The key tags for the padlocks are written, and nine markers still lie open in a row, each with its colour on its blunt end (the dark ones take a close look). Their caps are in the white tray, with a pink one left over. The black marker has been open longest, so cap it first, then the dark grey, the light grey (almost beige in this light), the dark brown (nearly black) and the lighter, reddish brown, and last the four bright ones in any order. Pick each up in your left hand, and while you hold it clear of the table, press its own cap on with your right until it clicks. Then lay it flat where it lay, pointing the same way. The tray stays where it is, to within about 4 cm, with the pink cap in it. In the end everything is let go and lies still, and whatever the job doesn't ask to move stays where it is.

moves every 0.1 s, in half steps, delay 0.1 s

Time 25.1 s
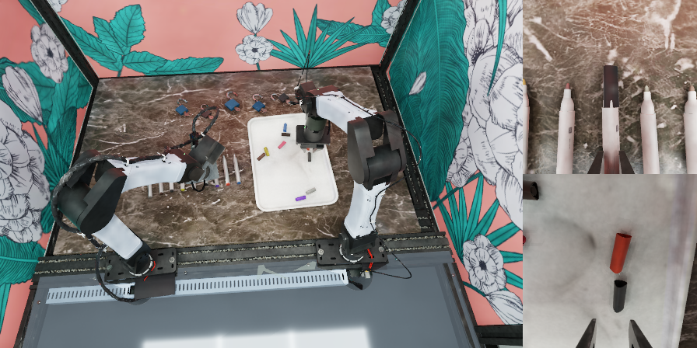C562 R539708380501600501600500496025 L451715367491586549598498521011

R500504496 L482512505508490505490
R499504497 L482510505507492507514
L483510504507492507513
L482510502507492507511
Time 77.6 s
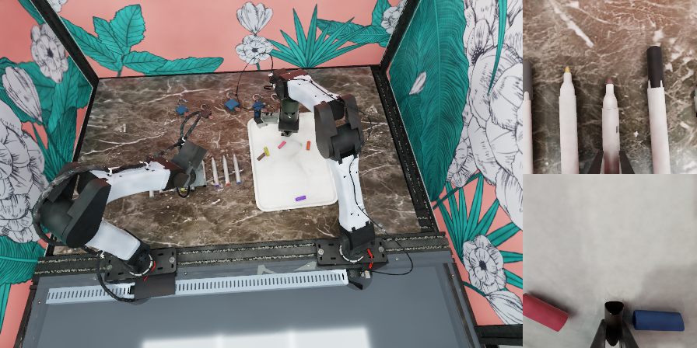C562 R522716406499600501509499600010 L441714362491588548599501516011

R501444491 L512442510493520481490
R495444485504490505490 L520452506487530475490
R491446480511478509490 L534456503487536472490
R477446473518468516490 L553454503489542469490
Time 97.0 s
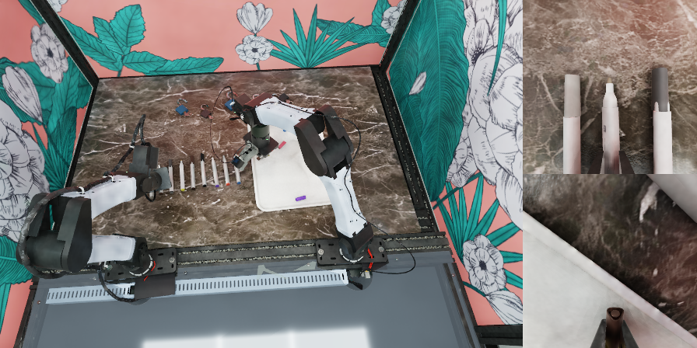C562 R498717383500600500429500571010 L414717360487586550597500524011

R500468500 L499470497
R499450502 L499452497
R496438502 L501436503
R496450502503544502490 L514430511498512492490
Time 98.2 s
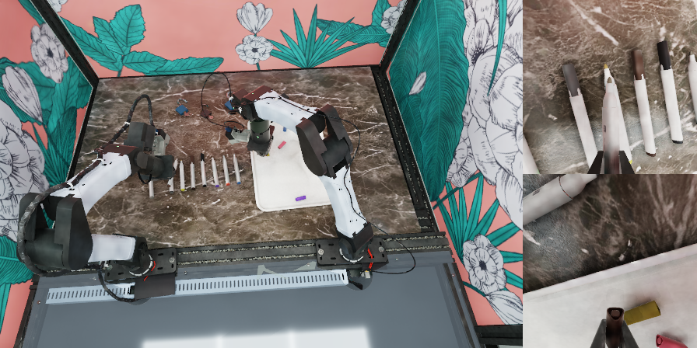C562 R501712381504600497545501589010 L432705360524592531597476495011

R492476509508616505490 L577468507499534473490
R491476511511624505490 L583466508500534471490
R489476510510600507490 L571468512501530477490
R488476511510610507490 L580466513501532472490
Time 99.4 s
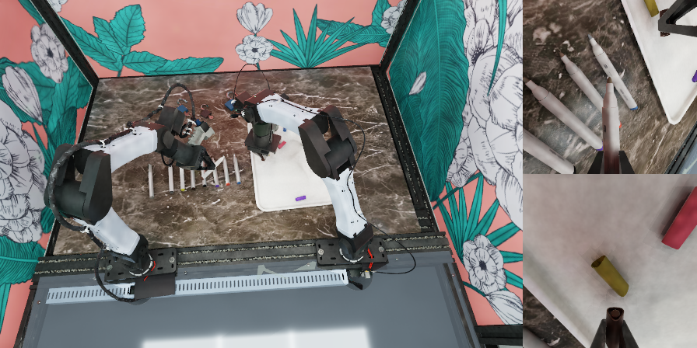C562 R502712376502600497593497463010 L462703363565576502572440465011

R455418552550534556490 L561460523513532458490
R450424558548530555490 L542460516514522471490
R440432556547528557490 L527460506513514480490
R435436553545526555490 L522464507513510484490
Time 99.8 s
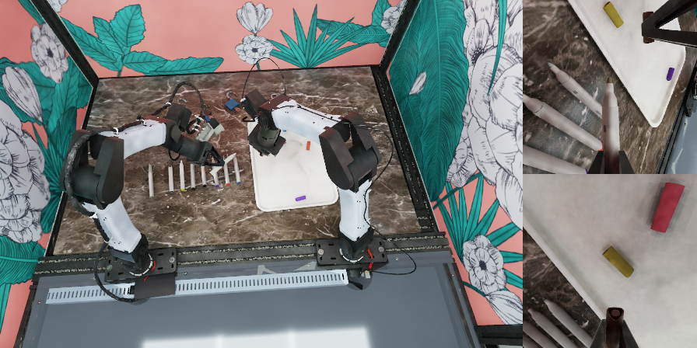C562 R499706378483597516582523448010 L469702365575566494558430458011

R442440546539520547490 L519466508513508487490
R442440541537516546490 L518468509512508489490
R442442531536514544490 L513472509511506490490
R443446522534512543490 L510476507509504494490
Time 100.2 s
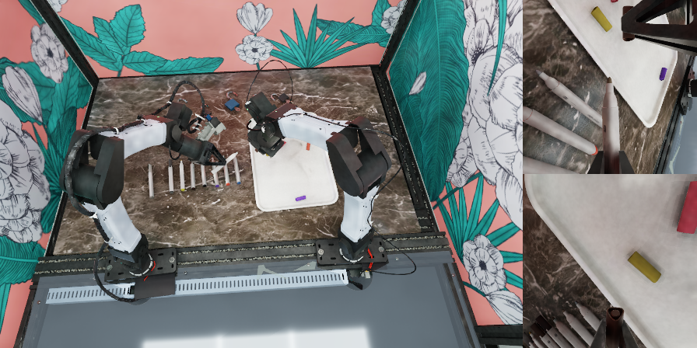C562 R496706380472592527572539442010 L471700366578563494553429454011

R446442525533510541490 L503486502
R448438526535510542490 L502490501
R451438523537510543490 L500492500
R454438520536510544490 L500494500
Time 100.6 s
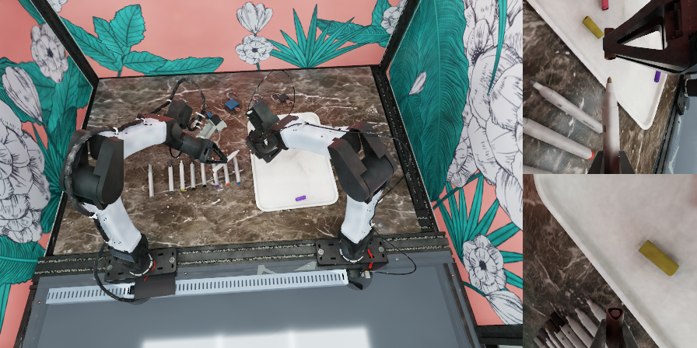C562 R492707379464587534564549441010 L471698366578562494552429452011

R453434524535510542490
R459430530532508535490
R462428533531504530490
R469430533528502523490
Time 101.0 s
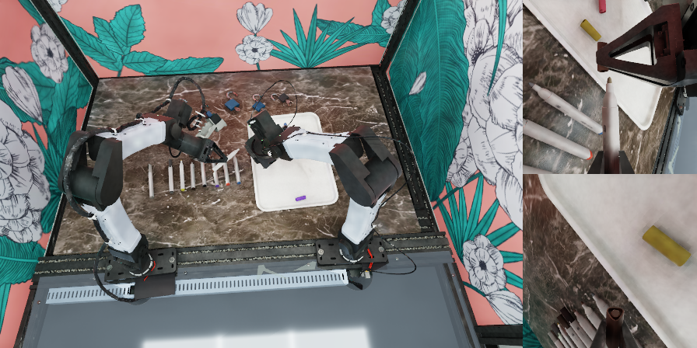C562 R490707378458582539557557441010 L472698367579562494552430451011

R474434529526502519490
R476436525524502518490
R478438524524502518490
R479444522522500517490
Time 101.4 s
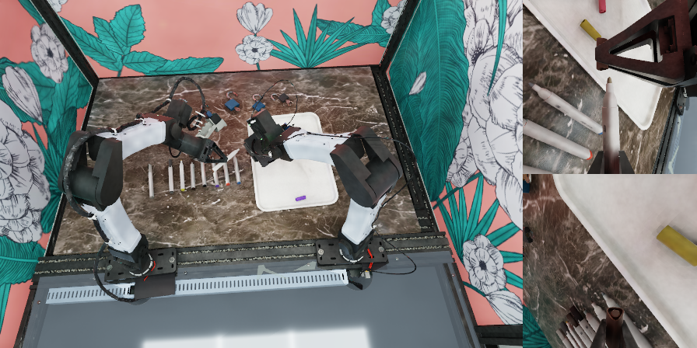C562 R488704380456579543554562443010 L472698366579562494552430451011

R484462518516500513490
R489480514510500507490
R495492508505500503490
R498498503
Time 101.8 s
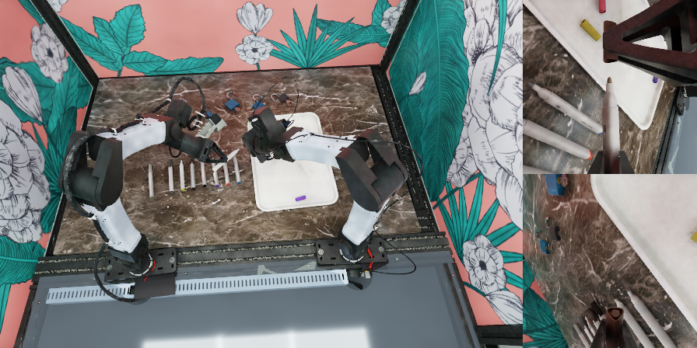C562 R486699382452573548551568447010 L472698366579562494552430451011

hold
hold
hold
hold
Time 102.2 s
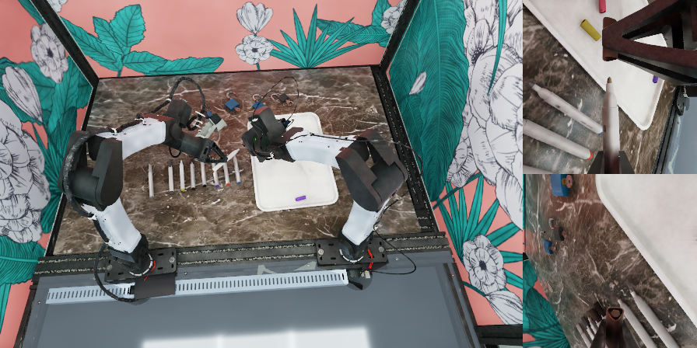C562 R486699382451573549550569448010 L472698366579562494552429451011

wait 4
R494502494
R488502490
R484502485
R482502484
R485502486
R488504490
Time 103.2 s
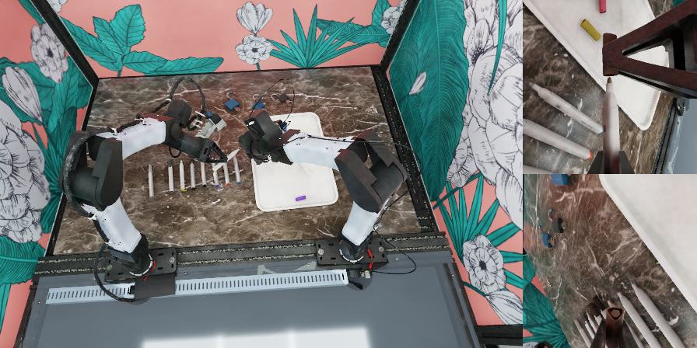C562 R483699379451573548552569449011 L472698366579562494552429452011

R488504490
R488504490
R482504484497502501490 L500500504503500499490
R478504479496500502490 L502498508
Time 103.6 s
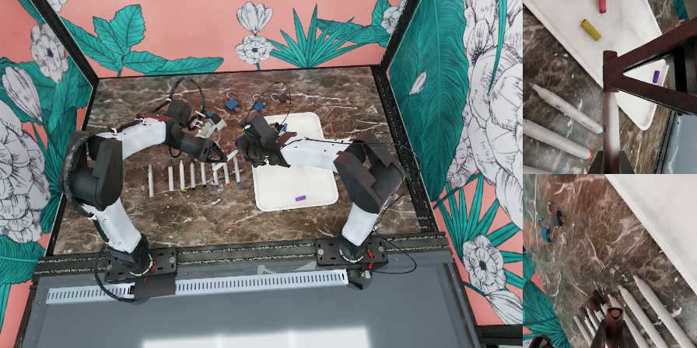C562 R481699377450573548552569449011 L472698367579562494552430451011

R472502473496498502490 L504494512507500497490
R467502469495494504490 L507490519510500495490
R463502464491490506490 L508486524513500494490
R460502459490486508490 L510482528516500494490
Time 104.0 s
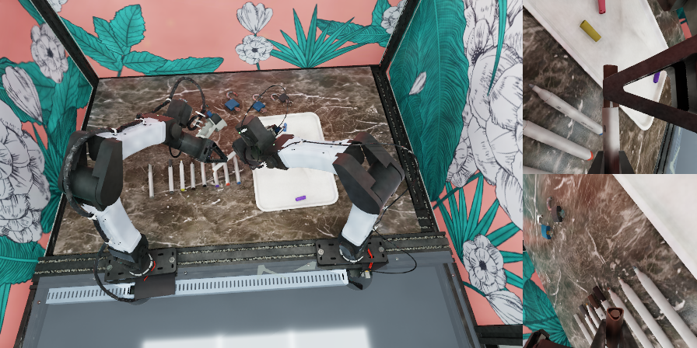C562 R480699375451572549552569449011 L472698367579562495551430450011

R461502461490486508490 L510482528514500493490
R461502461490486508490 L510482528514500493490
R461502461490486508490 L510482528514498493490
R461502461489486510490 L510482528514498493490
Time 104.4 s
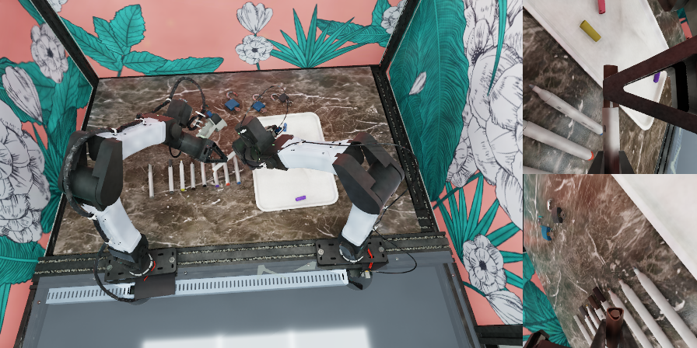C562 R480699375452572549551569449011 L472698367578562495551430450011

R469502470491488506490 L507486522510498495490
R475504476492492505490 L506490516508498495490
R479504481492494505490 L506492513505498496490
R483504486495496504490 L503494509502498497490
R486504489496496502490 L502496508501498498490
R490504493496498502490 L501498506498498499490
R495504497497500501490 L499500502
R497504501 L498502499496498500490
R497504501
R496504500
R496504500
R496504500
R496504500
R496504500
R496504500
R496504500
R497504501
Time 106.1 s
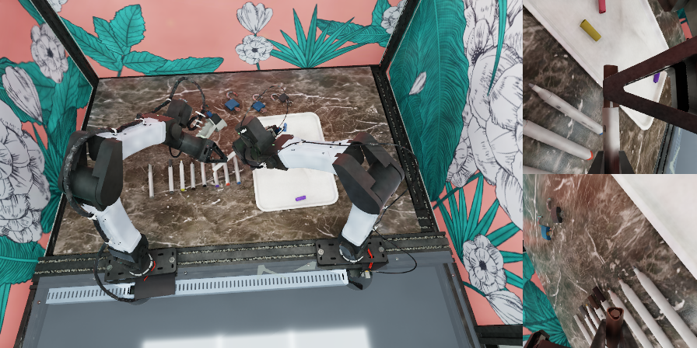C562 R480699375451573549551569449011 L472698366578562494552430451011

R497502501
hold
hold
hold
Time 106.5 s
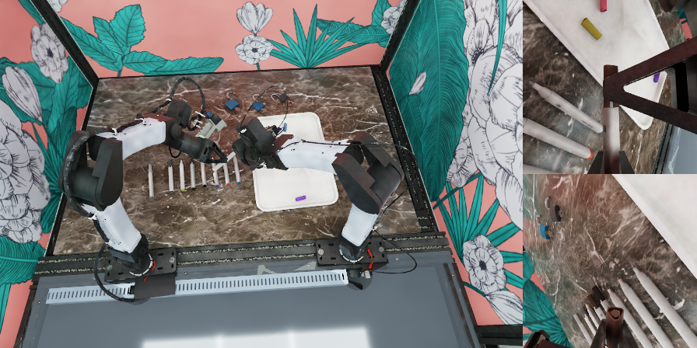C562 R479699375451573548551569448011 L471698366578562494552430452011

hold
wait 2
R500500500500502500516
R500500500500502500516
R500500500500502500513
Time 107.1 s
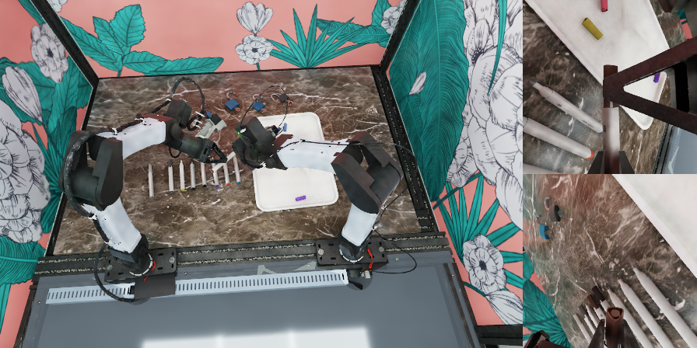C562 R479700375451573548551568448025 L471698366578562494552429452011

hold
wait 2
R504492498
R508488495
R524474492 L493500493
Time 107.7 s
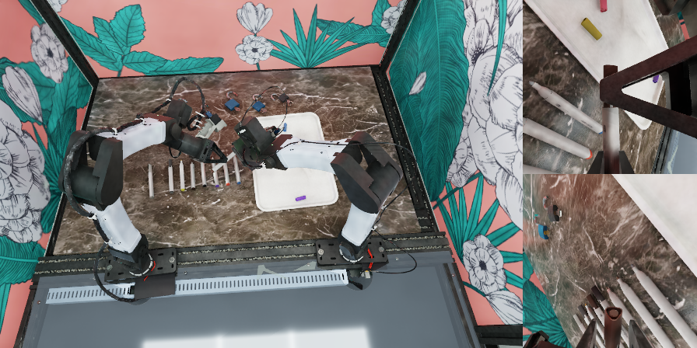C562 R479700375451573547551568447025 L471698366579562494552429452011

R539458487 L485500486
R544456495503492488500 L471502479501490513490
R542468501502482475500 L456498476504480527490
R542492508498472463500 L440492482508470536490
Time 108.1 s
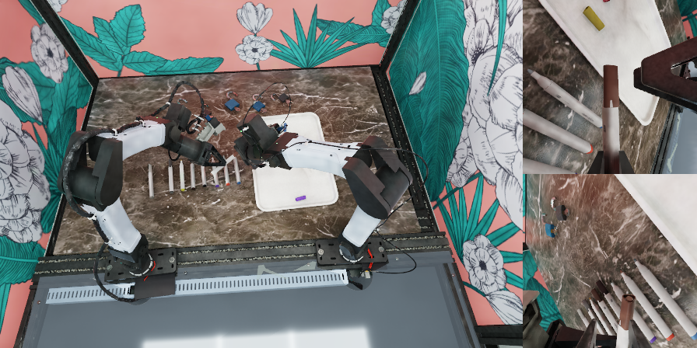C562 R482694374453574548554567450025 L469700362577564494555429455011

R540500509497466457500 L427492495511464543490
R543518507493462455500 L412506500508460546490
R546532503490458453500 L401518498505456548490
R550536504488456452500 L392524494505454548490
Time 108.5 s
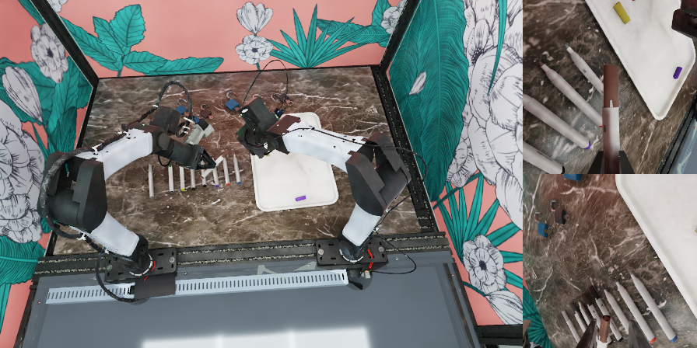C562 R487691379460581542572556459025 L459698361565575509572442462011

R550536504489456455500 L387522494506454549490
R547536502487454458500 L385520497507454548490
R548538500486454460500 L384520499507454548490
R538532493486464470500 L412516500507466538490
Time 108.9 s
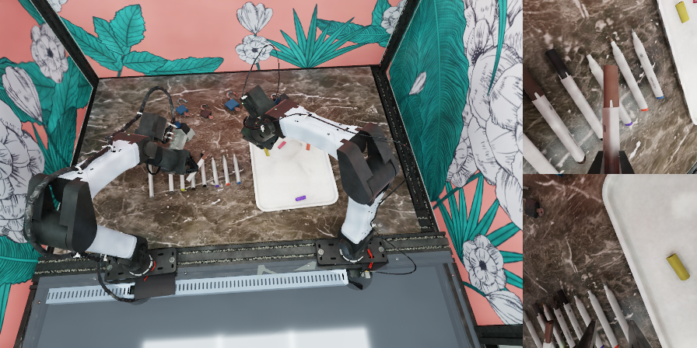C562 R493694383470590533588539472025 L445701360546585524588458477011

R536534492485464471500 L412516500508464536490
R538536493485462469500 L405518500509462537490
R536540500483458467500 L392520501513456542490
R540544500481456466500 L390518508519454544490
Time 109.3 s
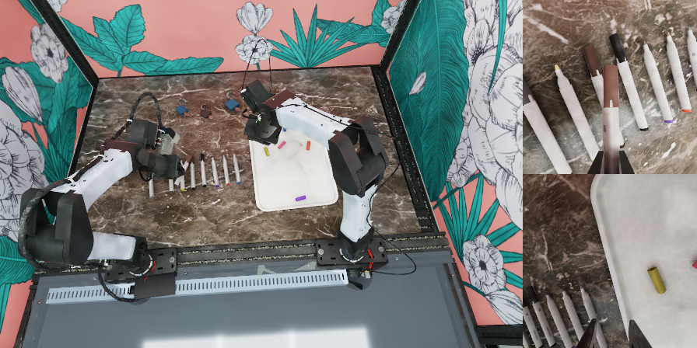C562 R496698385478594525596526486025 L433704358530591530596472491011

R542544494478454467500 L396518514522454543490
R541544491478452467500 L398518517525452542490
R538542489476452468500 L412520522528450542490
R538542486476452468500 L424520522529450543490
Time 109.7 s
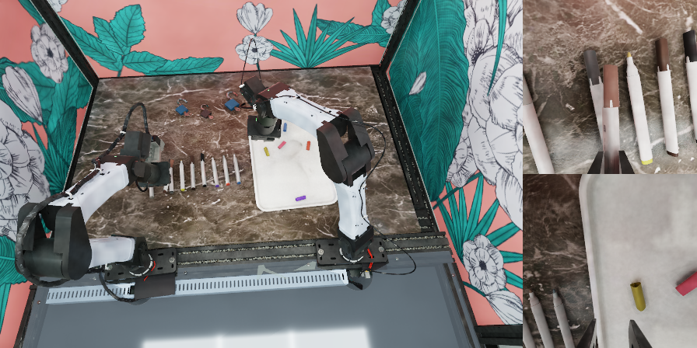C562 R499703388487598515599512505025 L421710357508592539599488508011

R537540483473452468500 L437518528529454536490
R539538480473452468500 L446512532528462527490
R537526479476466475500 L455508533523470520490
R535518475480478483500 L465508528519478515490
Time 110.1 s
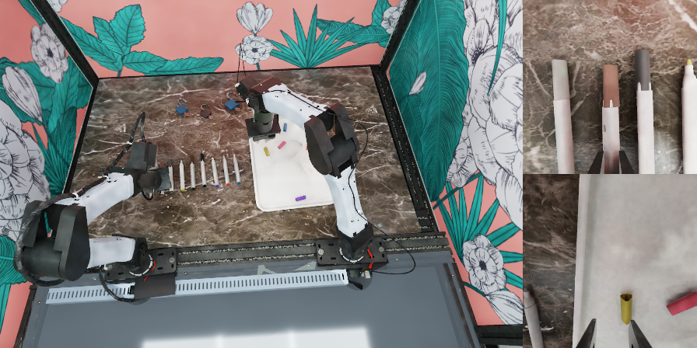C562 R500708390496600506597502526025 L416716357492589545597498523011

R532510476484490487500 L473502523516484513490
R527506480488494490500 L477502516512488510490
R524506482488498492500 L479500510510490511490
R523508484490498493500 L480498506507490512490
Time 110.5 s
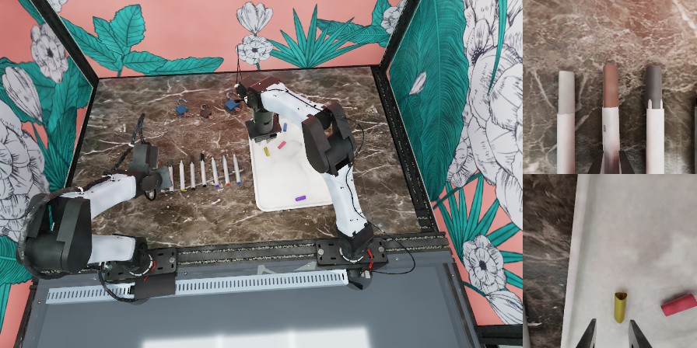C562 R502708389499600504596500530025 L415717360490587548597497525011

R519508486492500495500 L479498503505490510514
R513508487493500496500 L479498503504490512514
R507508490 L479496503504492512511
R504508491 L478496500504492512500
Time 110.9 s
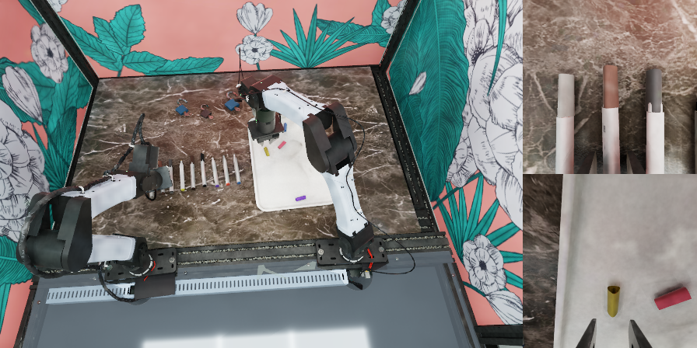C562 R504708388501600501595499530025 L415717360489586549597497526023

R502508494 L481496500503492509500
R500506496 L486496500503494507500
L490494501501496506500
L496490502
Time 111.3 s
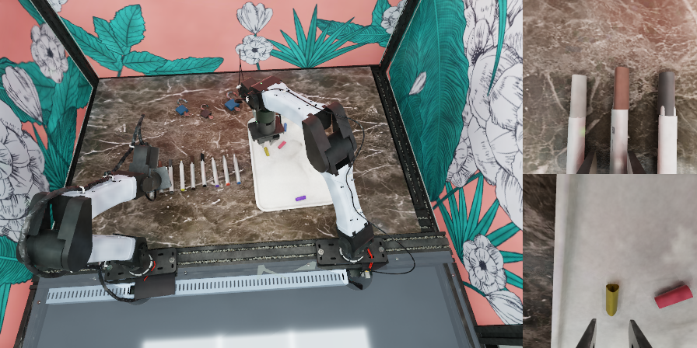C562 R504709387502600500595499530025 L413717360485586549596501529023

L499476502
L501462503
L502446504
L503438507
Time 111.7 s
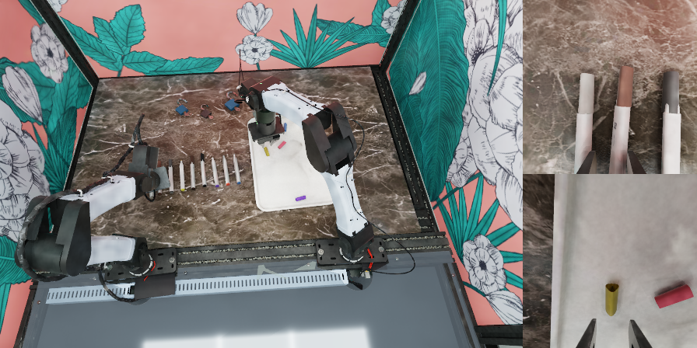C562 R504709387502600500595498530025 L412714360483585550596502530023

L527448499498506499506
L551460490495510497506
L570478484492510497500
L565486485494506498500
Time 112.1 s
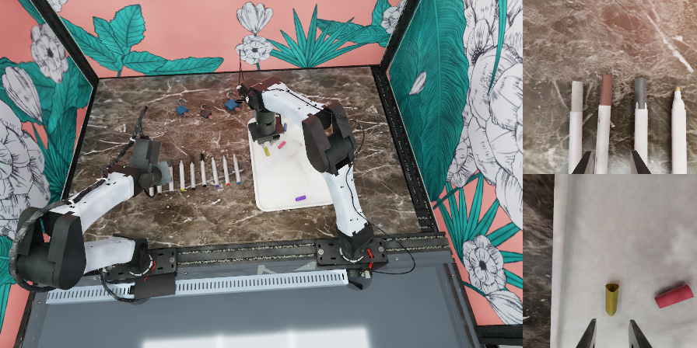C562 R504709387502600500595498530025 L419708360487585551597501524029

L554490487497502498500
L536492492
L528496497497498498500
L524496499
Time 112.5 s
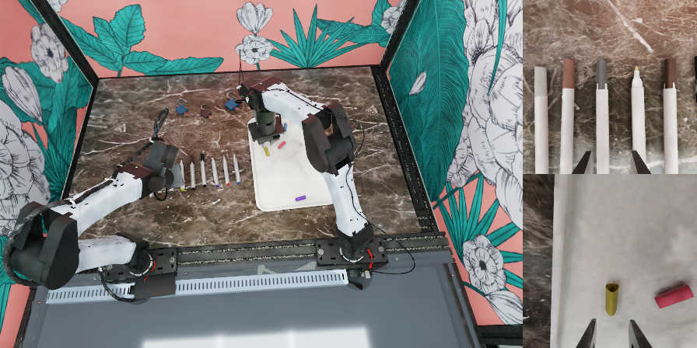C562 R504709387502600500595498530025 L427708357489586550598501521029

L523498501498500499500
L521496501498502499500
L519496503
L518496505
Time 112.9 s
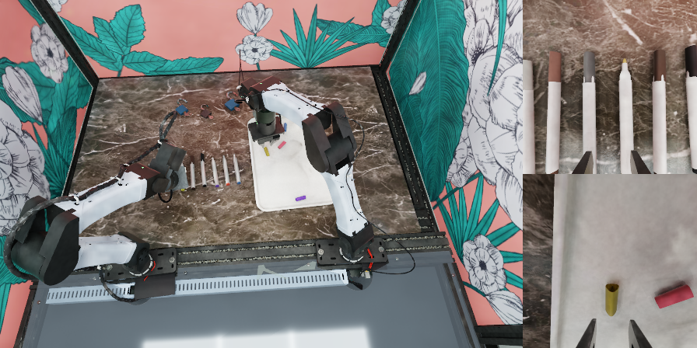C562 R504709387502600500595498530025 L430709356489586550598501520029

L521494504498502499500
L519492508
L515490510
L509490508
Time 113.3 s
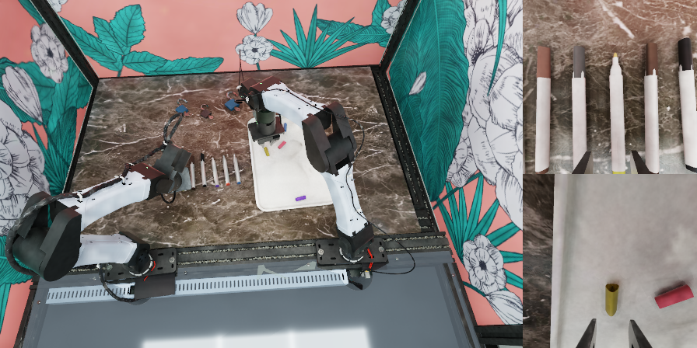C562 R504709387502600500595498530025 L432710356490587549598501519029

L505490508
L506490509
L506490509
L506490509
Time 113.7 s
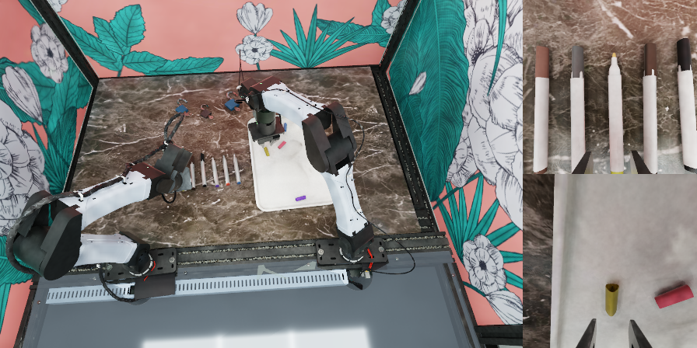C562 R504709387502600500595498530025 L433710356490587549598501519029

L504492505
L502496501
hold
hold
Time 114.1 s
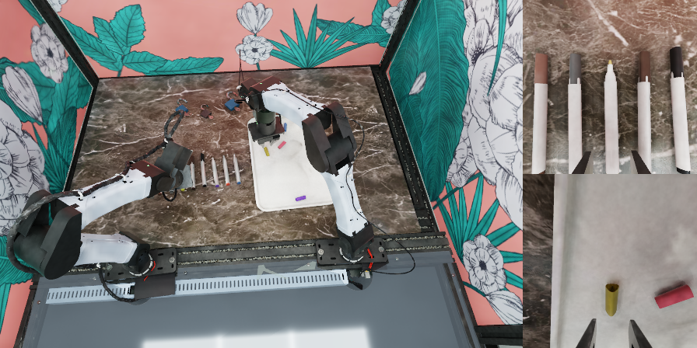C562 R504709387502600500595498530025 L433709357490586550598500519029

hold
hold
hold
hold
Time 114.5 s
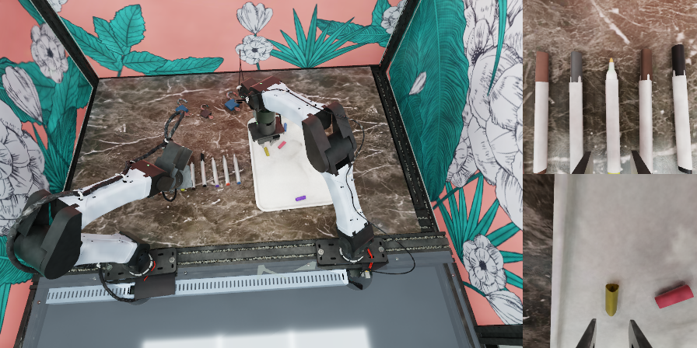C562 R504709387502600500595498530025 L433709357490587549598501519029

R500510500 L500508512503500499500
R497522501503498502500 L499514523504500498500
R498530499 L499522531
R498530499 L498522532505502496500
R494514506 L503514525506504494500
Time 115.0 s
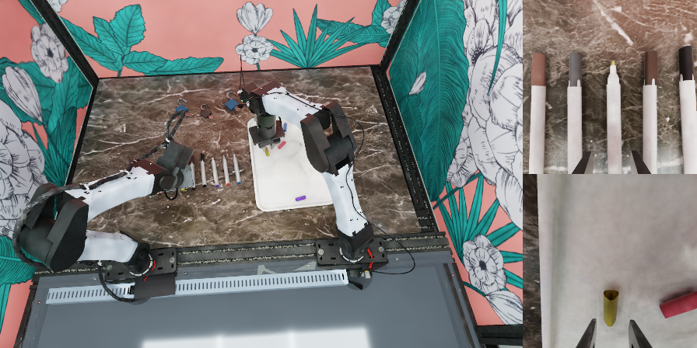C562 R505714385503600498595498530025 L432712360488587548598502520029

R493510507 L503514521505504496500
R495508508503500502500 L502516518505504496500
R497508505 L501520513
R499510502 L502520508
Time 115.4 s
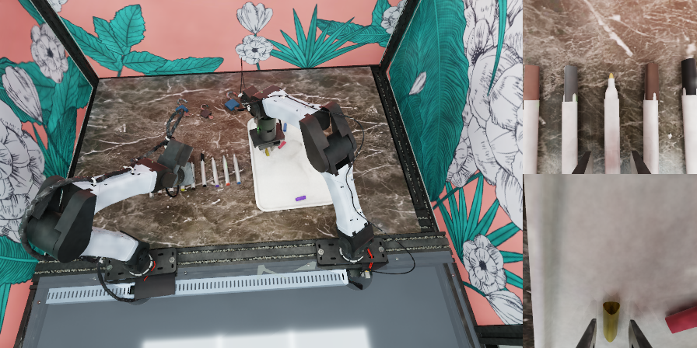C562 R505716386502600500595499530025 L432713362489586549598501520029

R500512500 L501522503
R501510498 L499522497
L497522493498504499500
L497522493
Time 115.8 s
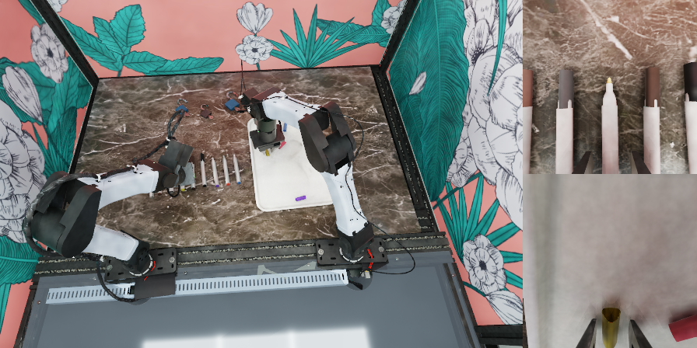C562 R505717386502600500595498530025 L432715363489586550598501520029

L497520493
L497518493
L499512494
L499510494
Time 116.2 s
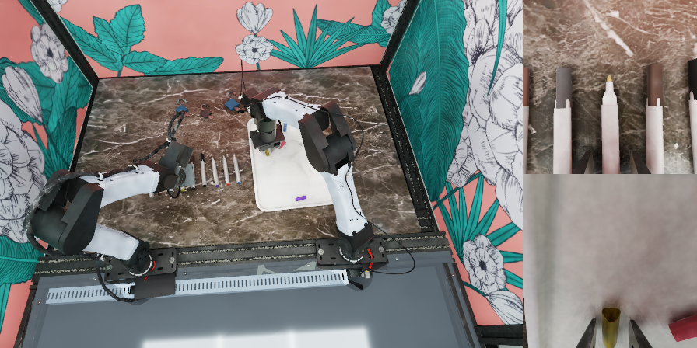C562 R505717386502600500595498530025 L432716363489586550598501519029

L499510494
L499510494
L498510496
L499506497
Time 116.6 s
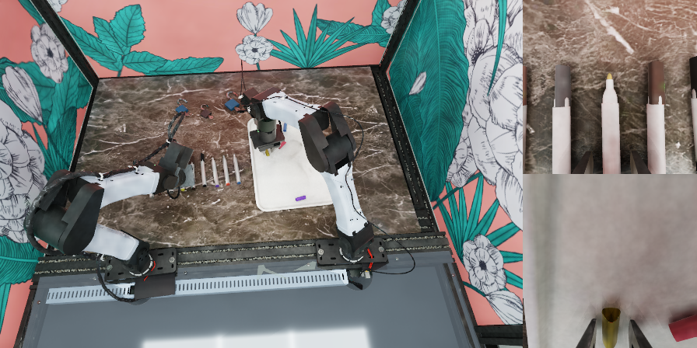C562 R505717386502600500595498530025 L432717362490586550598501519029

hold
hold
hold
L498502496
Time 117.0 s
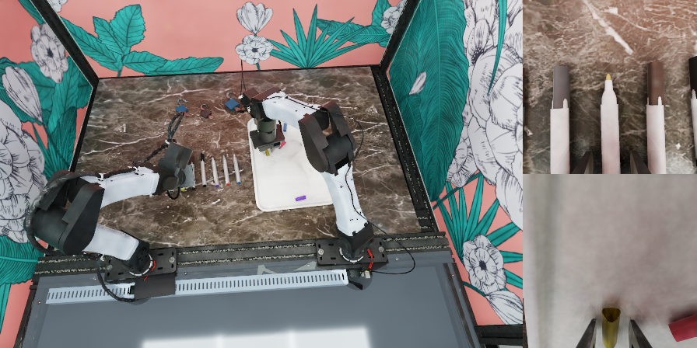C562 R505717386502600500595498530025 L432717363491586551598500518029

L498502496
L498502496
L498502496
L498502496
L498502496
L498502496
L498502496
L498502496
L498502496
L498502496
L499502497
L499502497
hold
R500500500500500500475 L498502496497498501471
R500498500500500500475 L498502496497498501471
R503498499498500499490 L502502497497500501489
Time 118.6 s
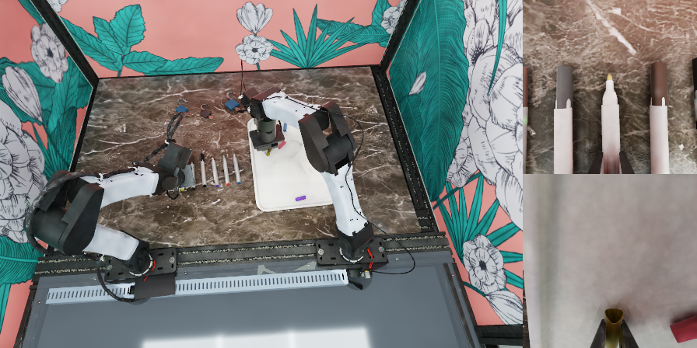C562 R505717386501600500595499530011 L432717363490586550598500519011

R503498499498500499490 L504500498498500499489
R501482498498500499490 L504484498498500499489
R500466500 L501468498
R500450500 L501452498
R498434503 L503436507
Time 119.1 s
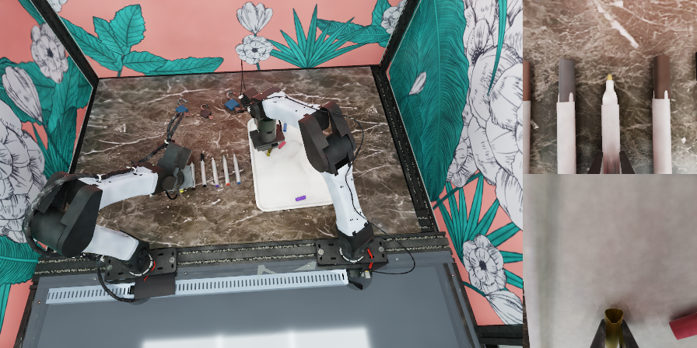C562 R505716386502600499595499530011 L431716360490588546598502518011

R498442503502454501490 L507440519507498497490
R500456500502410501490 L508454524509498497490
R501468498502372501490 L506468520510498499490
R500470500503352502490 L506474520511498498490
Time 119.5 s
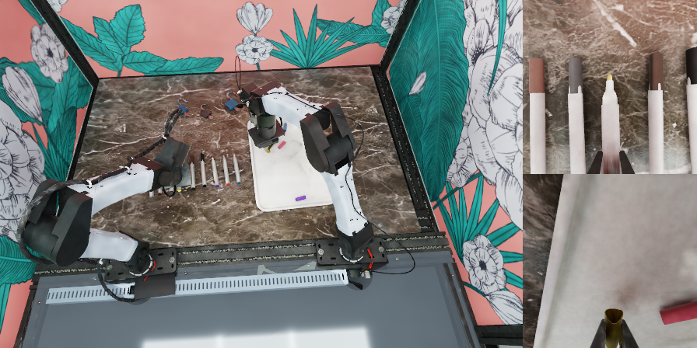C562 R505713386502600498583499556011 L431712359489589545598503518011

R500470504502342504490 L507472526514498497490
R500470504503338502490 L508470529514498497490
R498462506513368509490 L509472527514498497490
R496452507523400515490 L505476525511498498490
